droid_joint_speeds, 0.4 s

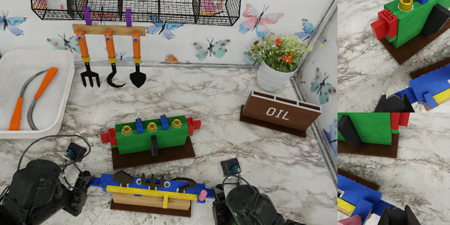R joints 46 48 20 -18 21 20, 213 -171 94, 72 22 -65, 29 -96 -1, 22. L joints -34 58 21 -5 -3 -4, 246 155 91, 66 -36 -65, -48 -88 0, 22. Camera 1 -4 698, 59 -7 -80, -3 -100 6

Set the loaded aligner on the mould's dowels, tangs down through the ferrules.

[-0.13, 0.08, 0.01, 0.11, -0.11, -0.12, 1.00, 0.01, 0.07, 0.03, 0.04, -0.01, -0.01, 1.00]
